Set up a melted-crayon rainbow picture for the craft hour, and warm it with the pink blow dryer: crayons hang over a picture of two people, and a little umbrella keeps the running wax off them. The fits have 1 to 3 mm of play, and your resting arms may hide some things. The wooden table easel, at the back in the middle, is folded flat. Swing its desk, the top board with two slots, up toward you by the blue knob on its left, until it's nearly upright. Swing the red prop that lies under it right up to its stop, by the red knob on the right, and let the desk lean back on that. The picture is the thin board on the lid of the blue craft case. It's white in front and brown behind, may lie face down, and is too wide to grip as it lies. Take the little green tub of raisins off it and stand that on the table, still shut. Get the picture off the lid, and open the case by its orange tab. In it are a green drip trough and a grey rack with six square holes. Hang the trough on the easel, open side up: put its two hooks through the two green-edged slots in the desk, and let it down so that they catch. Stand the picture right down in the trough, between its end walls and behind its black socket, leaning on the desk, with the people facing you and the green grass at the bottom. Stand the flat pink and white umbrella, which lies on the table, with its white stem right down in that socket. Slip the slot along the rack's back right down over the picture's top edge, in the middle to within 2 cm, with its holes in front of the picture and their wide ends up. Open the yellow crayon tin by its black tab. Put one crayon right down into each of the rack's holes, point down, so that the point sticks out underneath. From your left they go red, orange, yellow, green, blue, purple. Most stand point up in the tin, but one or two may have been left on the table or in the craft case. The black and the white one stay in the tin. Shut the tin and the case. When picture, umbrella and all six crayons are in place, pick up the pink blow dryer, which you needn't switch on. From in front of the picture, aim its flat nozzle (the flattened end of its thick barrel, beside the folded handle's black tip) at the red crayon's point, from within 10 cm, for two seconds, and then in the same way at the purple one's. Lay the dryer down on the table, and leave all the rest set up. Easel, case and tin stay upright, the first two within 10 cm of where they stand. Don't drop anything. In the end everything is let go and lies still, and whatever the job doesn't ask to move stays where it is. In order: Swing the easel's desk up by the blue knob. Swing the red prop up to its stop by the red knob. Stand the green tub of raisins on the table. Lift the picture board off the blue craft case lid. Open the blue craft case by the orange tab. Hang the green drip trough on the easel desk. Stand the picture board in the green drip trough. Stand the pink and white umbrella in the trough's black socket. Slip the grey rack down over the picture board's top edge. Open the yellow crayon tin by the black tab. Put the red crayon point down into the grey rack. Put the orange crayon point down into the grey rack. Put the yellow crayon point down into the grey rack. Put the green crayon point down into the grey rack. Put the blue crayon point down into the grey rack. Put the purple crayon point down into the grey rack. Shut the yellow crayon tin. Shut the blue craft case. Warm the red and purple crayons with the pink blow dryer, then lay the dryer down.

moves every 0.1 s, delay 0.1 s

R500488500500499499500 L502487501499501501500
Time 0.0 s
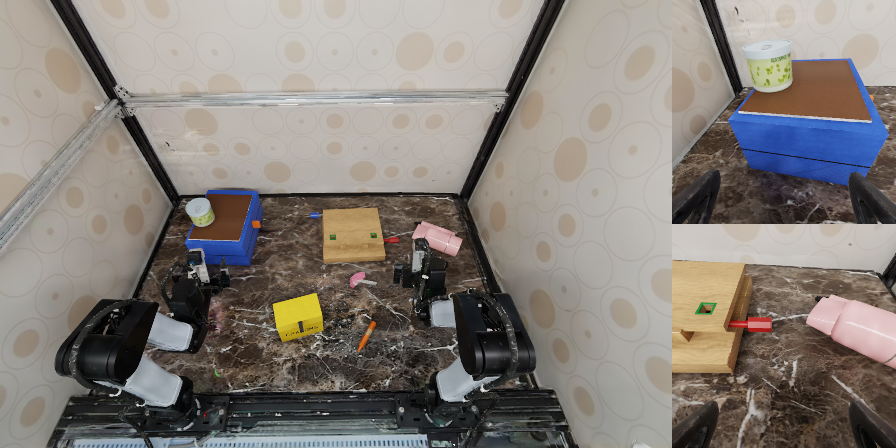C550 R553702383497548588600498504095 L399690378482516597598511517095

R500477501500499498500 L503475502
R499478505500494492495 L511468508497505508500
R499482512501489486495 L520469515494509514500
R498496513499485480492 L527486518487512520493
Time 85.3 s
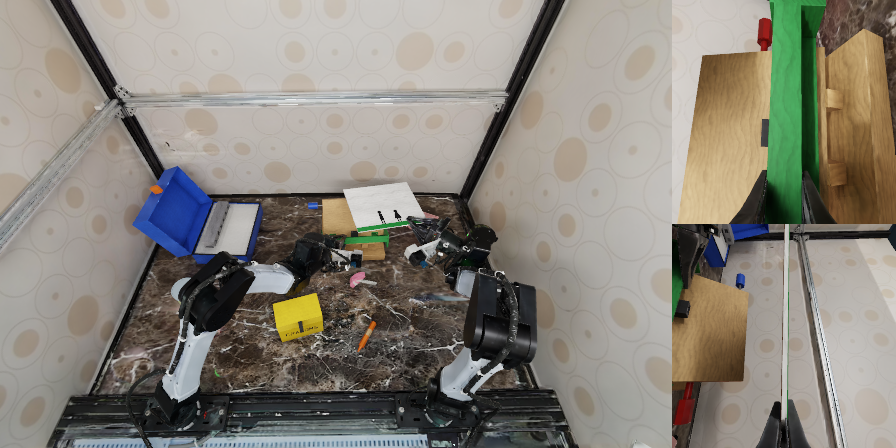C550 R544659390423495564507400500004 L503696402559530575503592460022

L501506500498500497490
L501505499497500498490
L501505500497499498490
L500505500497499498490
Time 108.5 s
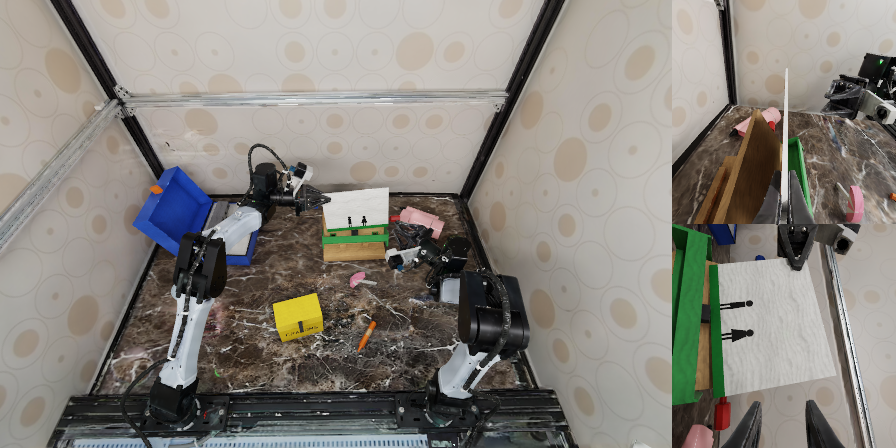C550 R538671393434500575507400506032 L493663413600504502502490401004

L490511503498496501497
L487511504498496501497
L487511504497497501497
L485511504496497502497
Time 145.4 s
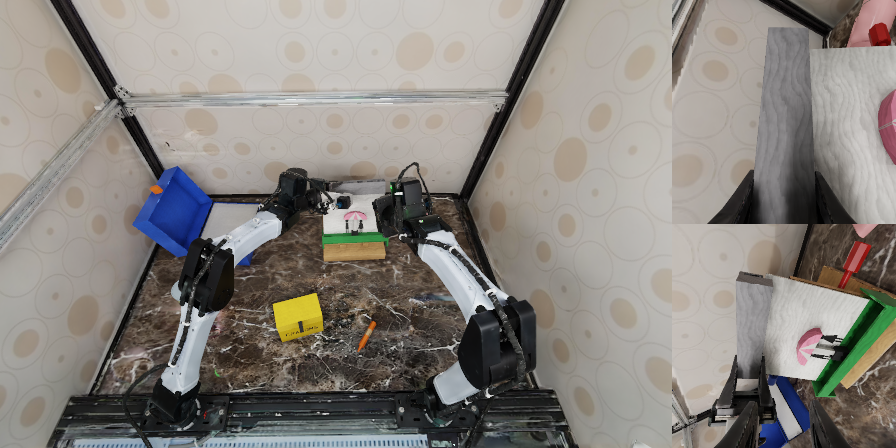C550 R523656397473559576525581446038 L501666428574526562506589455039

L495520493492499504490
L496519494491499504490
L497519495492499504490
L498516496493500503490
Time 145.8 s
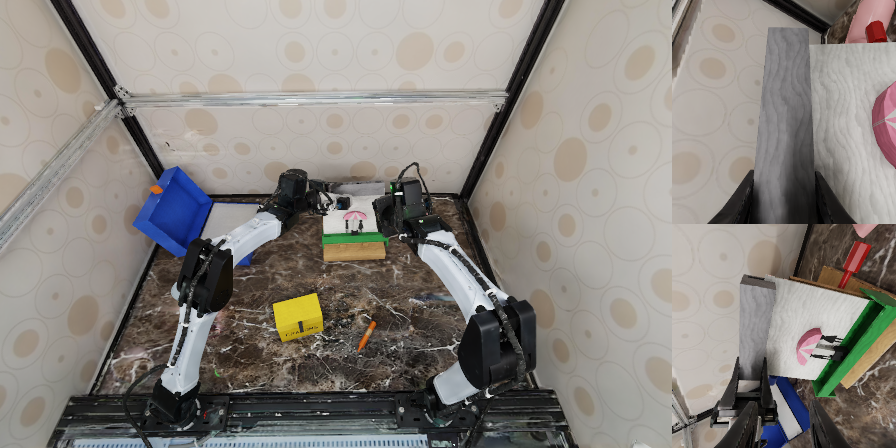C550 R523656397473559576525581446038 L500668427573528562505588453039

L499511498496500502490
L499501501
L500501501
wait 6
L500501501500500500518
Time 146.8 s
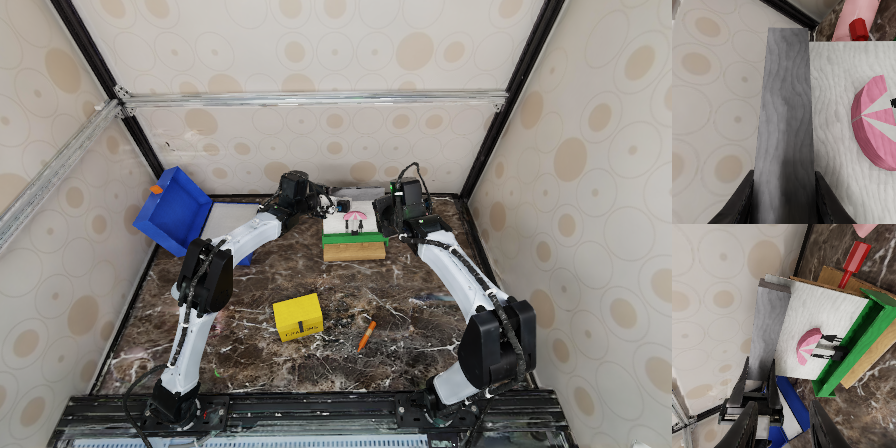C550 R523656397473559576525581446038 L500671426572533561503586450039

L500501501500500500518
L500500501500500500513
L501494503503500498500
L501493503503500498500
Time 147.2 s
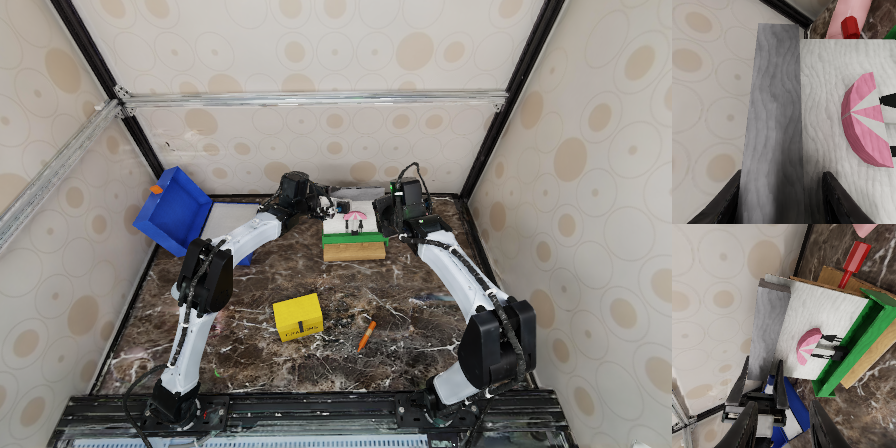C550 R523656397473559576525581446038 L500673425572536560502585447055

L501494503503500498500
L501494503503500498500
L501494503503500498500
L491491496503500499500
L481488489
L474486477501499501500
L468480468500498502500
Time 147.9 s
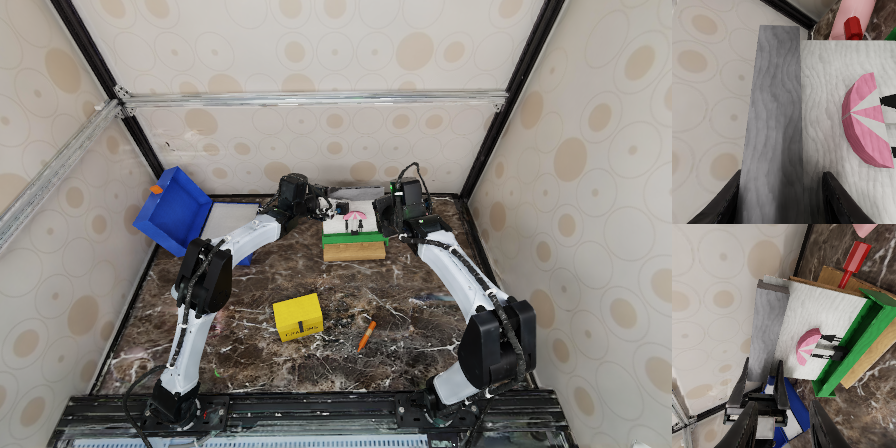C550 R523656397473559576525581446038 L498672424572533561504586449055

L469480462500496504500
L473482460502494506500
L477483458503492508500
L483484472504493506500
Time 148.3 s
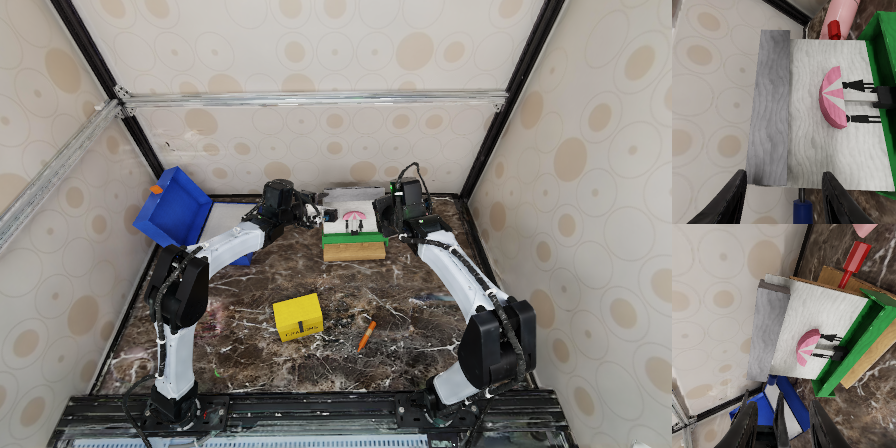C550 R523656397473559576525581446038 L489669413569536563503585447055

L485482471504493507500
L482486468504492508500
L476491460503491510500
L481490468503493508500
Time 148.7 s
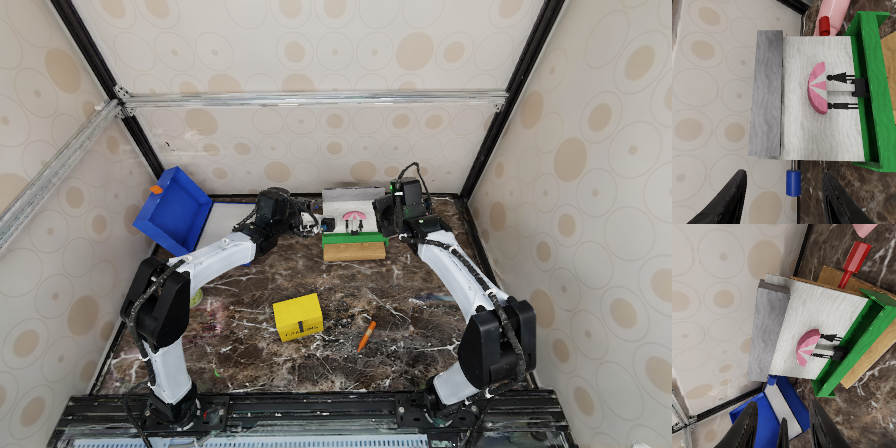C550 R523656397473559576525581446038 L485666403562539568501586449055

L483490469504494507500
L482497466504494508500
L480505458503494510500
L485499468503495507500
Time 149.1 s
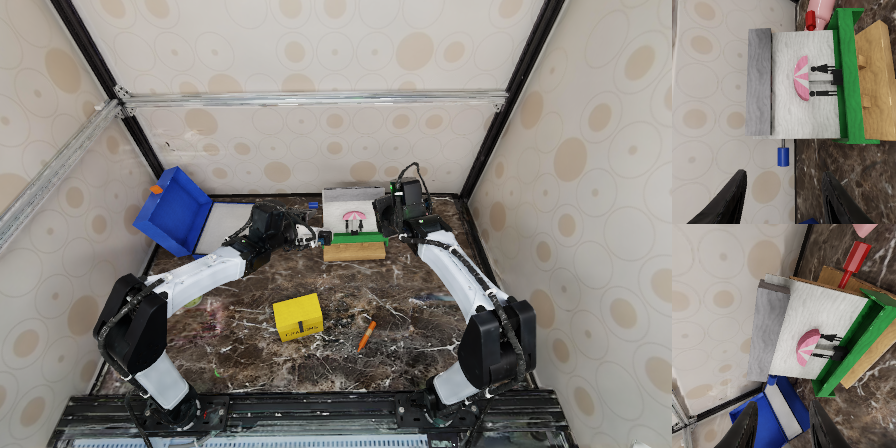C550 R523656397473559576525581446038 L481666393556542571498587451055

L485497470504496507500
L484501468504496507500
L483509458503497509500
L487504468504498507500
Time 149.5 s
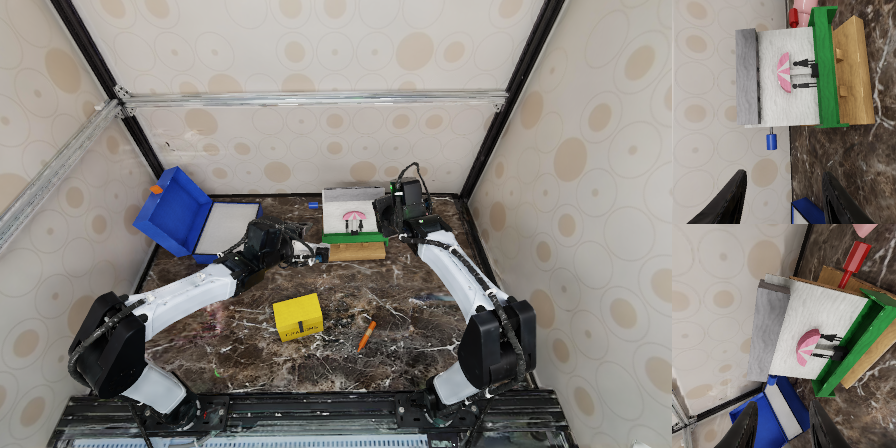C550 R523656397473559576525581446038 L478668380552544573493587452055

L486502469505498506500
L484505468505497507500
L483510460504498508500
L488502470505499506500
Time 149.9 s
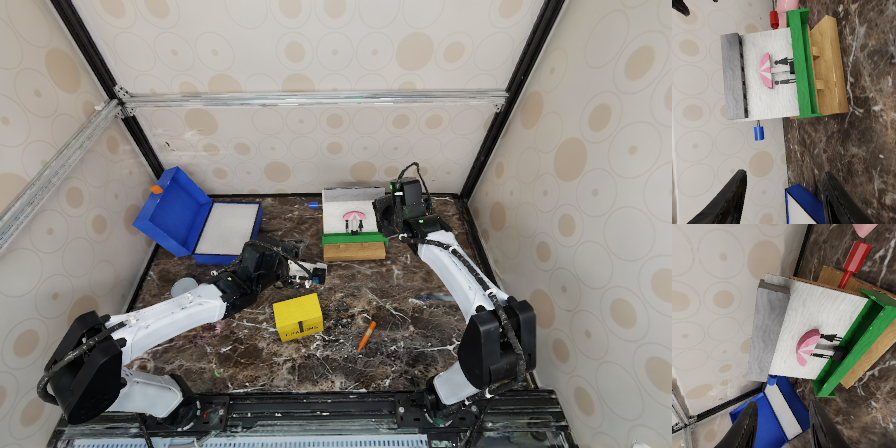C550 R523656397473559576525581446038 L475671370550545574489588454055

L486502472505499506500
L484507469505499507500
L483513460504500509500
L486508470504500507500
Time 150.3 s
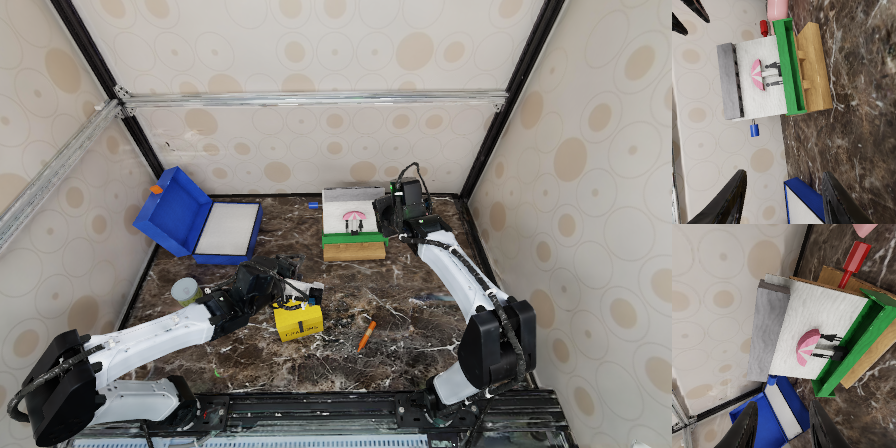C550 R523656397473559576525581446038 L473672360550545574484589457055

L484507472504500507495
L483510469505501508495
L481515460505502510500
L485511470504502508500
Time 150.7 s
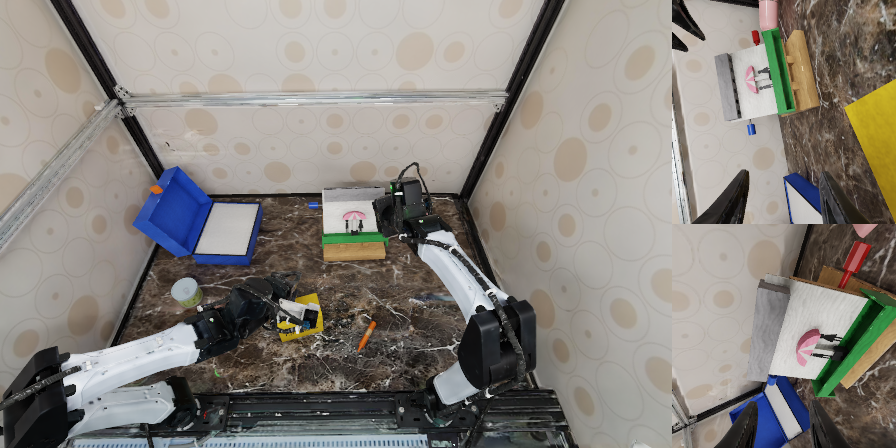C550 R523656397473559576525581446038 L471674349551544574479590461051

L483512472505502508500
L483515470505503509500
L482519461506505510500
L485514472505503508500
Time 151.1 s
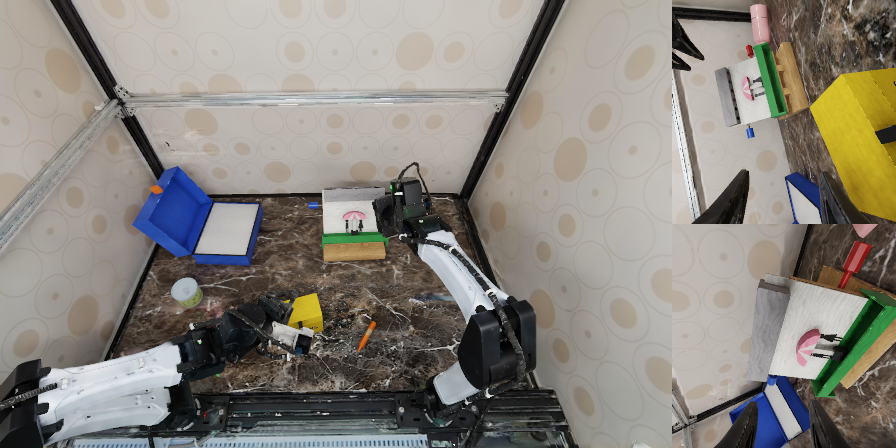C550 R523656397473559576525581446038 L469677337554543573473590467051

L488521480508501510500
L491528484509499511500
L494531482511500512500
L496522487511499509500
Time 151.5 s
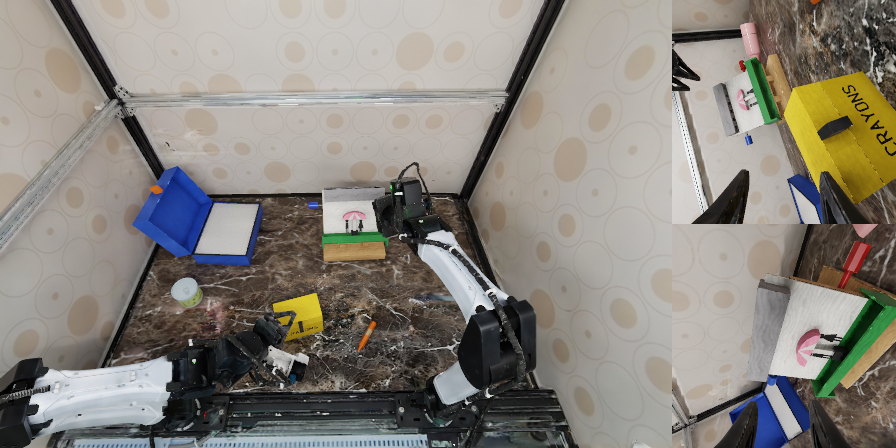C550 R523656397473559576525581446038 L468684328555544571463589474051

L497512495511497505500
L498508500511495502500
L498507501510495501500
L498506502509496501500
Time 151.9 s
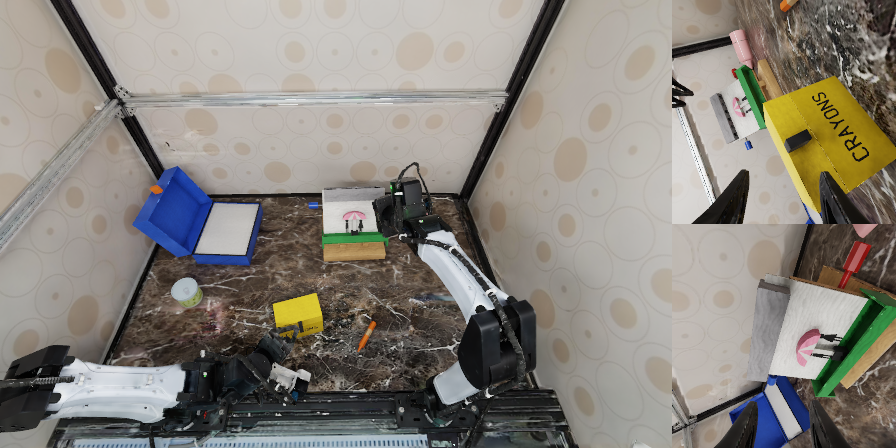C550 R523656397473559576525581446038 L469691324553543574456588481051

L498502502508496500500
L498501502507496500500
L498503501506497501500
L497505500506497501500
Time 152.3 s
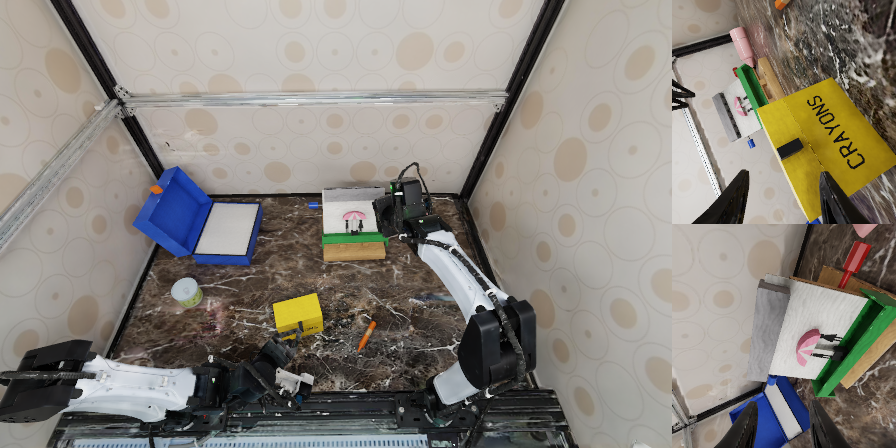C550 R523656397473559576525581446038 L470694323551539576455588485051

L496504501505497501500
L495501501505497501500
L495498503504498500500
L494498503503498501500
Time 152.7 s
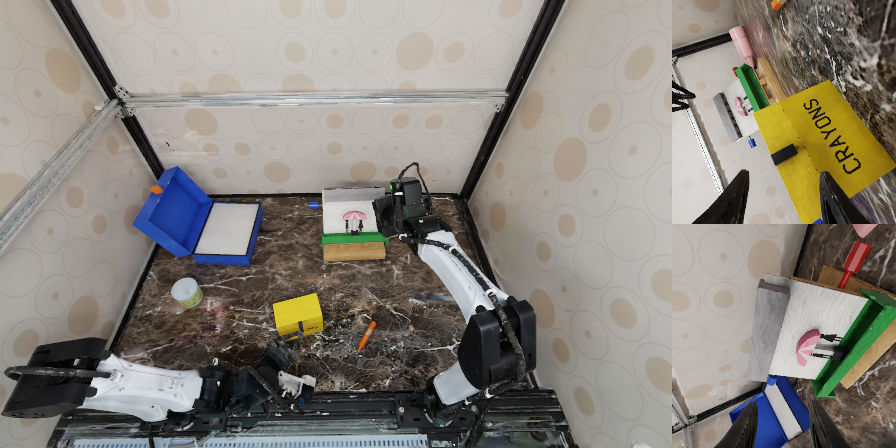C550 R523656397473559576525581446038 L471695323550538578455588487051

L494500502503498501500
L493500502503498502500
L494500502502498502500
L497500501
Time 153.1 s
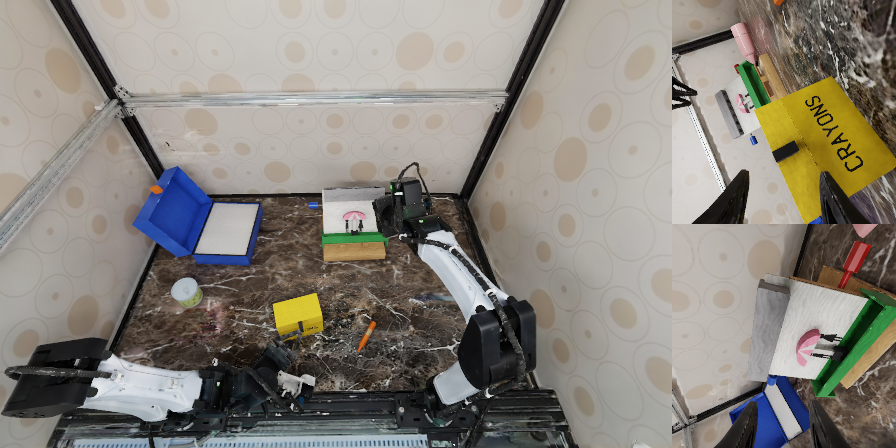C550 R523656397473559576525581446038 L470695323549536579455588488051

hold
hold
hold
hold
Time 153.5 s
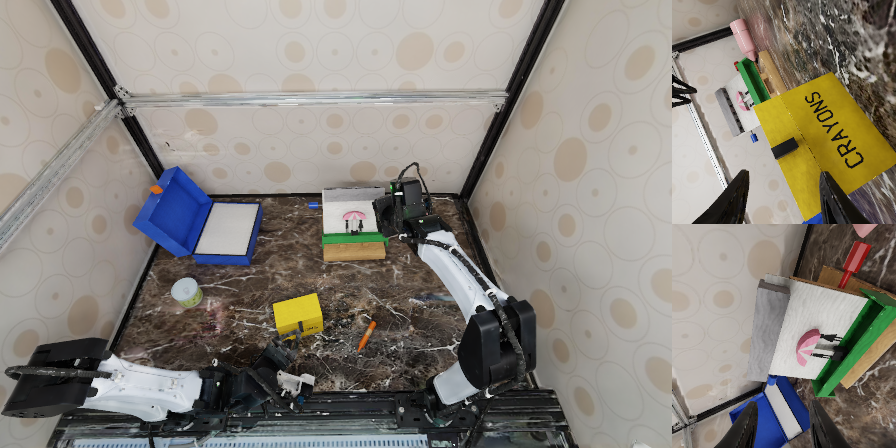C550 R523656397473559576525581446038 L469695324548536580454588488051

L503503506
L506506513
L510508517
L514508518
L518505516500503497500
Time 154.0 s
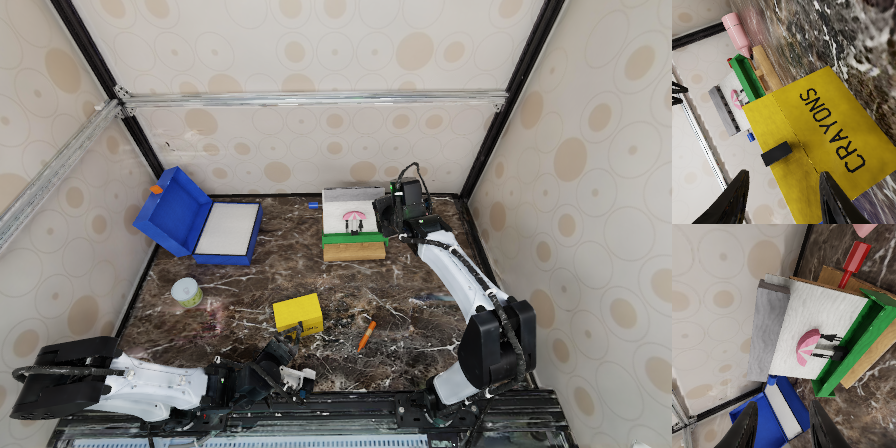C550 R523656397473559576525581446038 L469697328545537581451586487051

L521503516500504495500
L519498511500504494500
L516494506500504494500
L513492502500503495495
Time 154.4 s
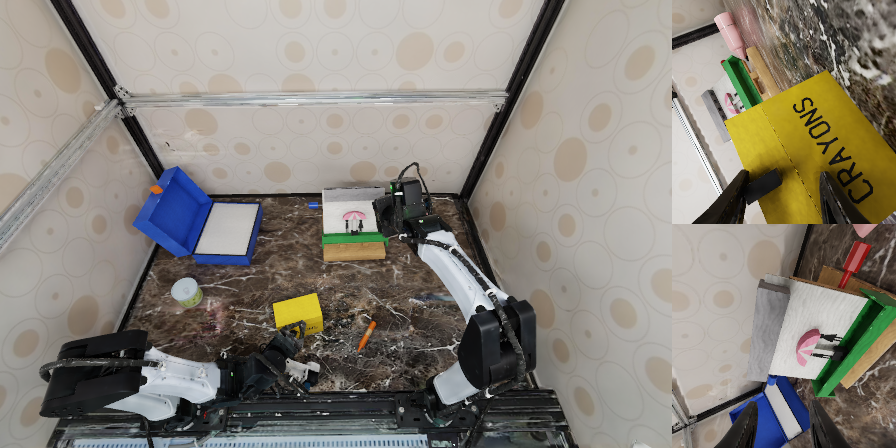C550 R523656397473559576525581446038 L472700332546538581451586488051

L511493502500502496495
L510495502499502496492
L509495502499502496492
L507497501499501497492
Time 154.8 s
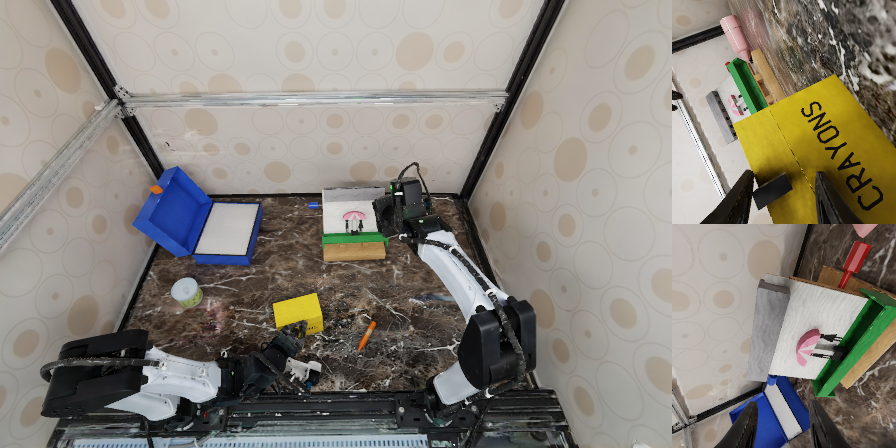C550 R523656397473559576525581446038 L473699332547537580452587488043

L505498500500501498492
L503500500500501499492
L501500500500500500492
L500500500500500500495
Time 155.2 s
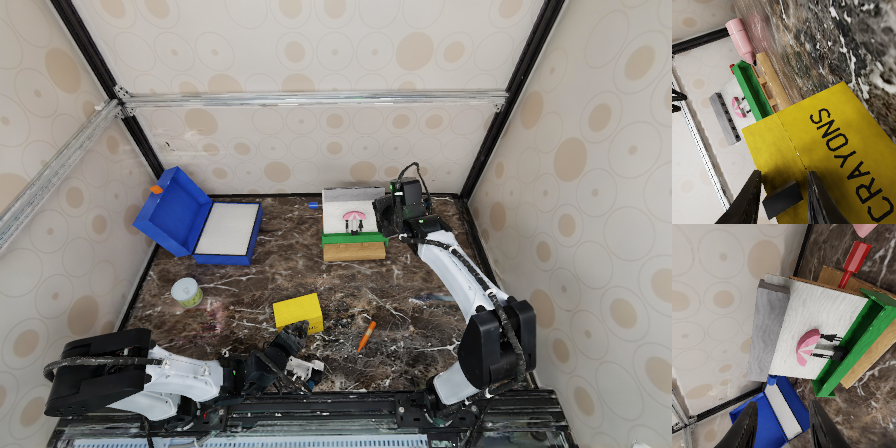C550 R523656397473559576525581446038 L475699332549536579454588488032

hold
hold
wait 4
L499496501494500498500
L498492503489500495500
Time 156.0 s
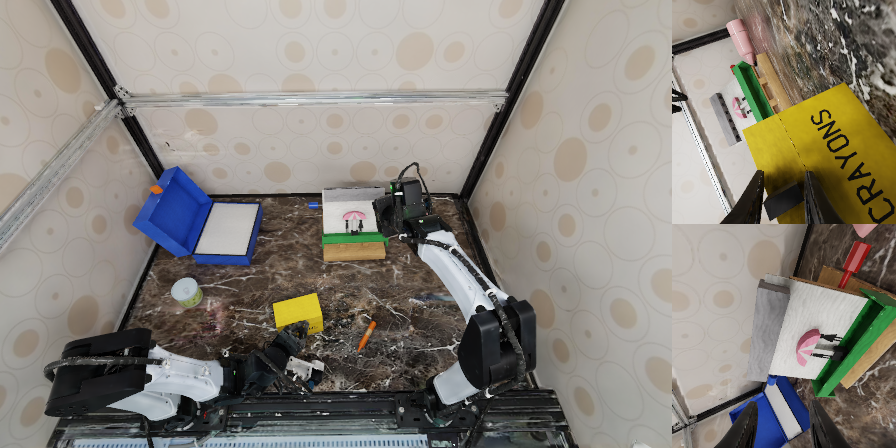C550 R523656397473559576525581446038 L475699332549536579454588488029

L498487504484499491500
L498488503480499490500
L497493503478500491500
L497497502476501491500
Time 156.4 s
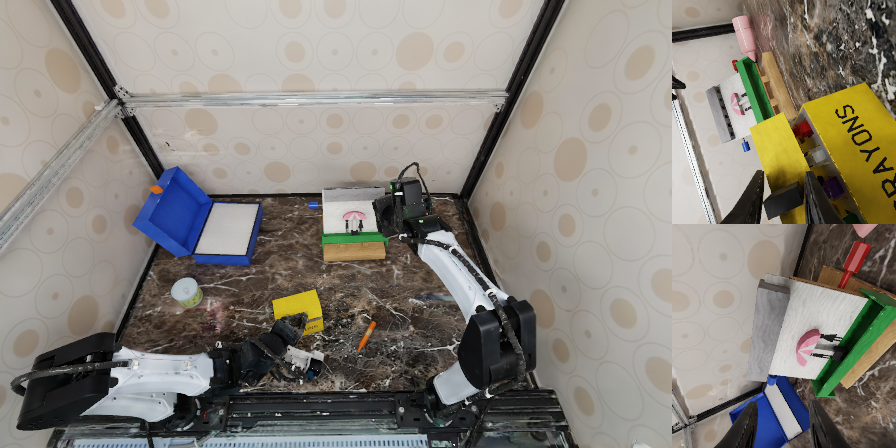C550 R523656397473559576525581446038 L475692335552540576464590476029

L497498501475501491500
L497499501475501492500
L496499501474500492500
L496499501474500491500
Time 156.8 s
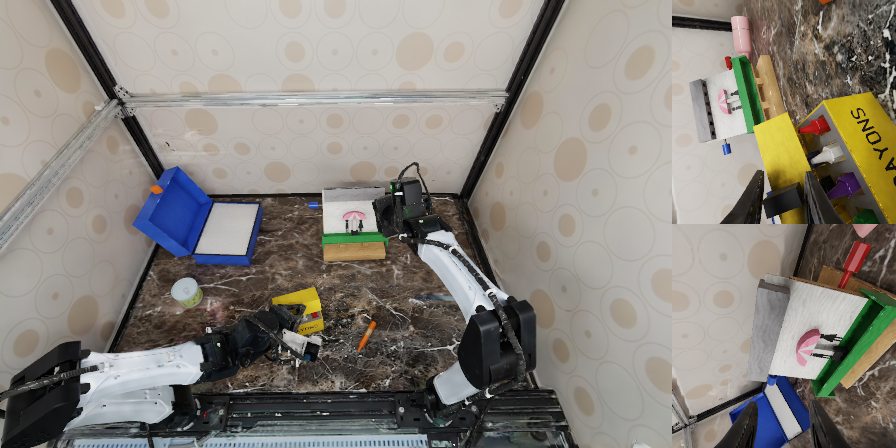C550 R523656397473559576525581446038 L474689338556549567475587457029

L496499501474500491500
L496500501474500491500
L496500501474500491500
L497501501474500492500
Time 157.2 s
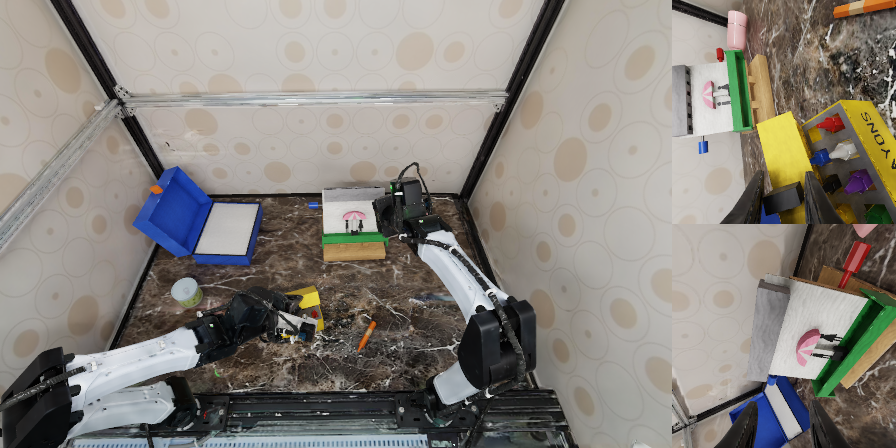C550 R523656397473559576525581446038 L473686342559556558486578439029

L499503500473500492500
L499503500473500491500
L499503500473500491500
L499503500473500491500
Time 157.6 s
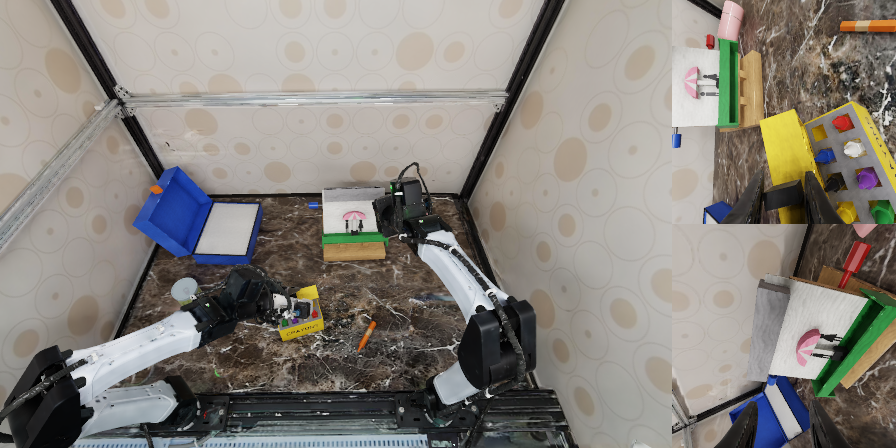C550 R523656397473559576525581446038 L471684347563563546496562421029

L499503501473500491500
L500503500473499491500
L500504500473499491500
L500504500472499491500
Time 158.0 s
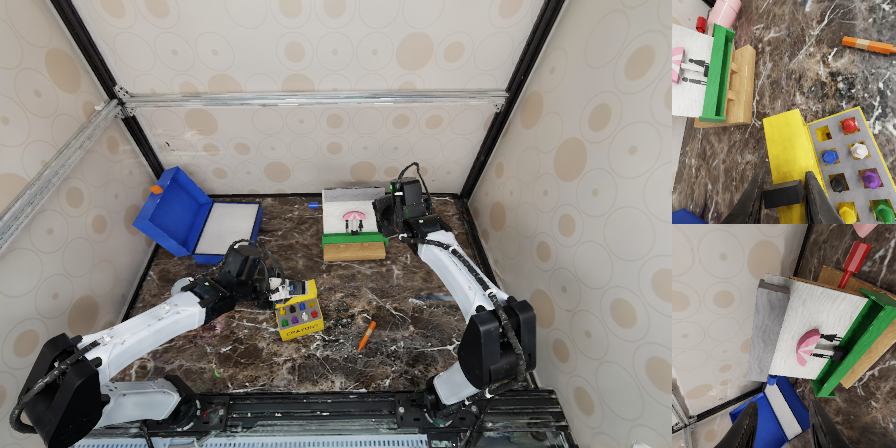C550 R523656397473559576525581446038 L470684351566566536503545411029

L499504501472499491500
L499504500472499491500
L500505499472499491500
L500505499472498491500
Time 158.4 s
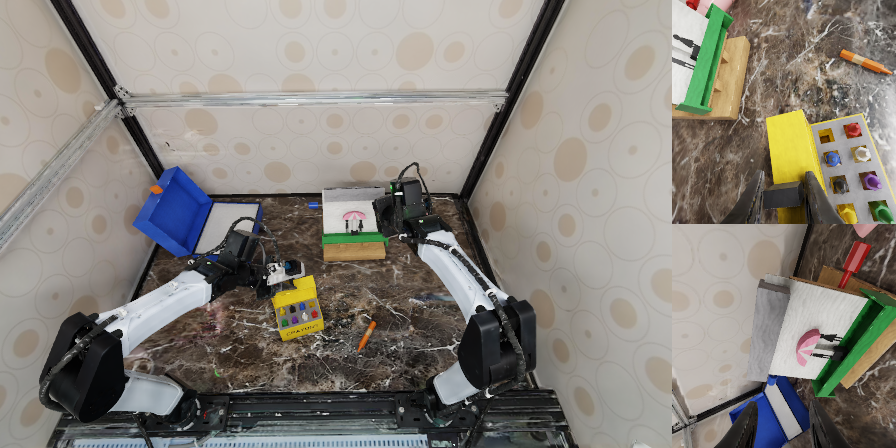C550 R523656397473559576525581446038 L468685355570568524511523403029

L500505499472498491500
L499505499472498492500
L499506499471498492500
L499507498471498492500
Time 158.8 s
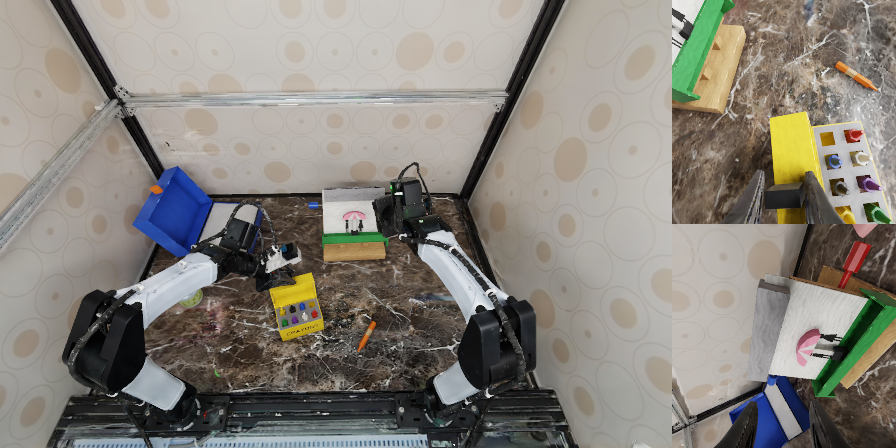C550 R523656397473559576525581446038 L467686360573567513517500401029

L499508497471498492500
L499508496471498493500
L501505492477499494500
L501504491478499495500
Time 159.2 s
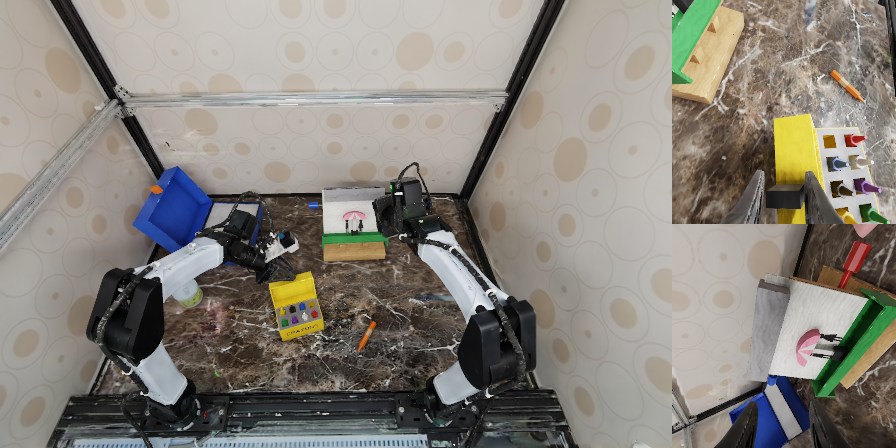C550 R523656397473559576525581446038 L467689364577564502520478405029

L501504490479499495500
L501505493479499495500
L500505491482499496500
L500505491482499496500
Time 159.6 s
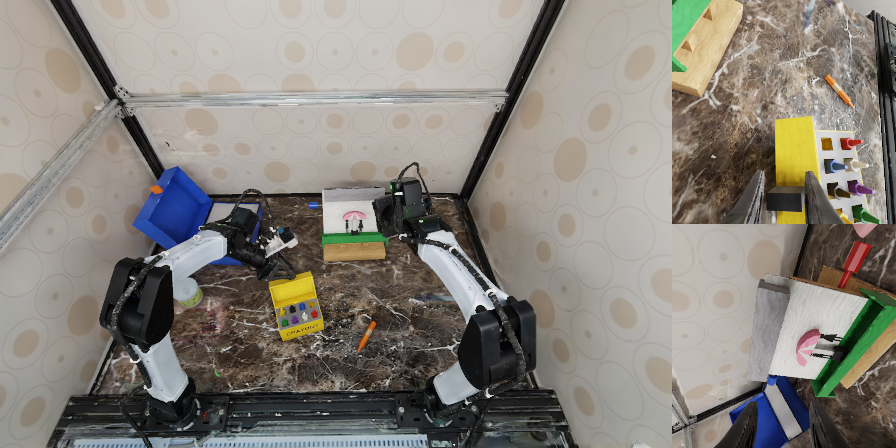C550 R523656397473559576525581446038 L466690365578562495522465409029

L500504492482499496500
L500505494480499496500
L500505493483499496500
L499504492487500497500
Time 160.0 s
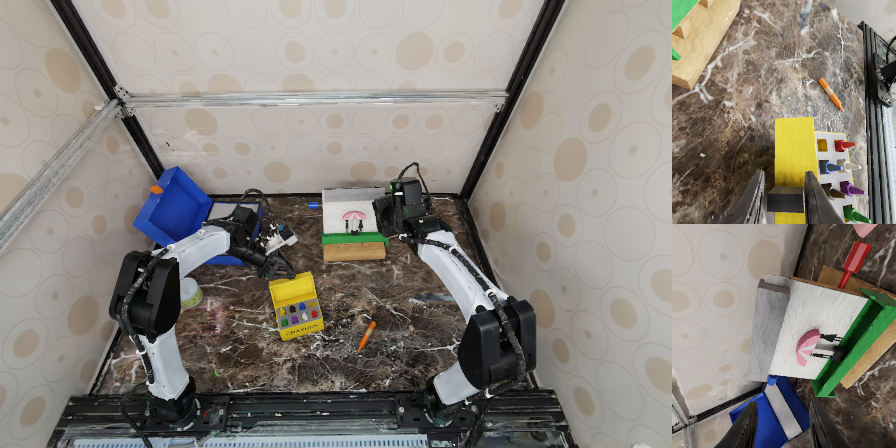C550 R523656397473559576525581446038 L466691365580559489522454414029

L500503491490500498500
L500503492492500499500
L499503493493500499500
L499503494494500500500
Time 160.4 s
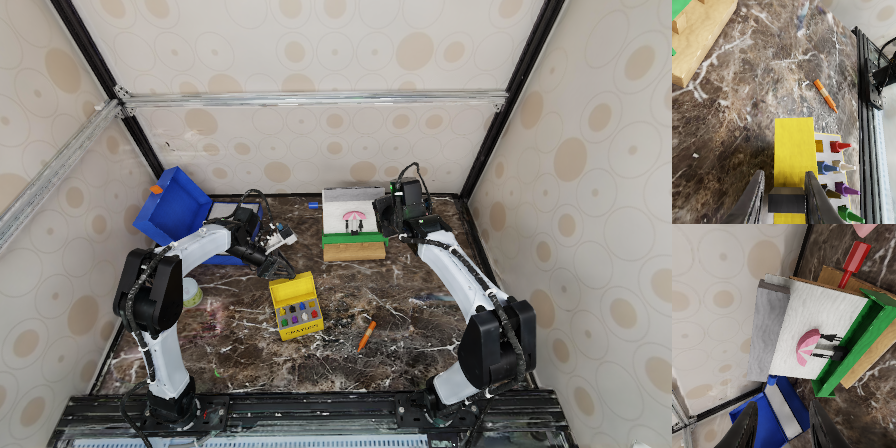C550 R523656397473559576525581446038 L467691365581557487522450416029

L499503494494500500500
L500502494496500500500
L500501496
L500500497
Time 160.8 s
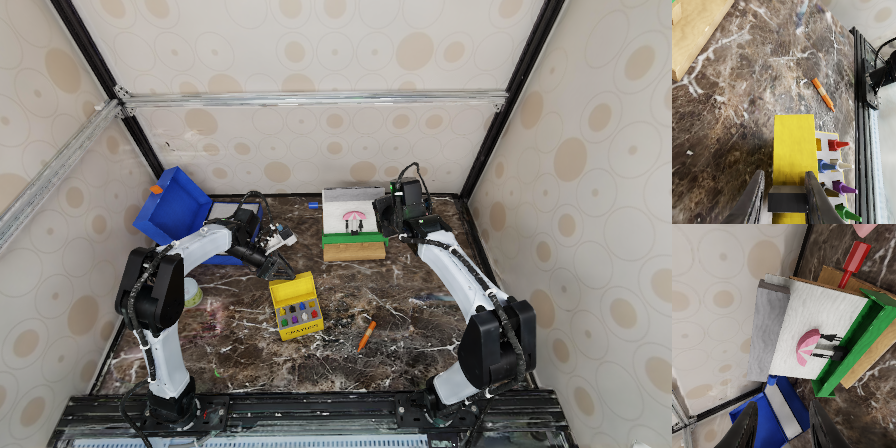C550 R523656397473559576525581446038 L466692364581556485522447418029

L500500497
L500500497
L500500497
L500500497
L501500497
L500500497
L500500498
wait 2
